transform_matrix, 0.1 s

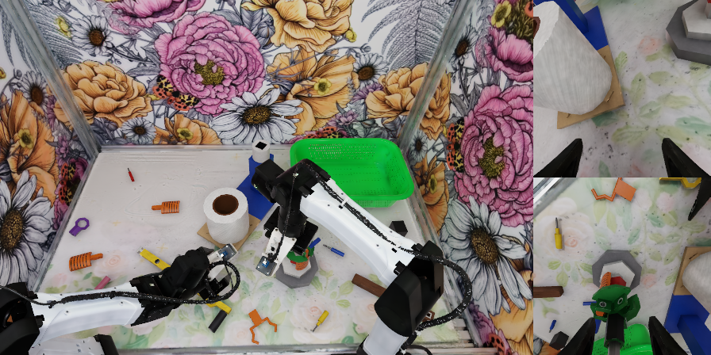R 223 -108 198, 3 3 -100, 54 84 4, 49. L 240 66 73, 67 -41 -62, -70 -62 -35, 73. Camera -145 -50 876, 65 -1 -76, -2 -100 0
right matrix: -0.839 0.543 0.026 0.223 0.543 0.839 0.025 -0.108 -0.008 0.035 -0.999 0.198; gripper: 0.049
left matrix: 0.236 -0.703 0.671 0.240 -0.669 -0.618 -0.413 0.066 0.705 -0.351 -0.616 0.073; gripper: 0.073

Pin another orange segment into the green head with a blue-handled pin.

right matrix: -0.830 0.552 0.078 0.214 0.557 0.827 0.075 -0.099 -0.023 0.106 -0.994 0.221; gripper: 0.050
left matrix: 0.258 -0.694 0.672 0.249 -0.781 -0.559 -0.277 0.105 0.568 -0.453 -0.687 0.075; gripper: 0.074
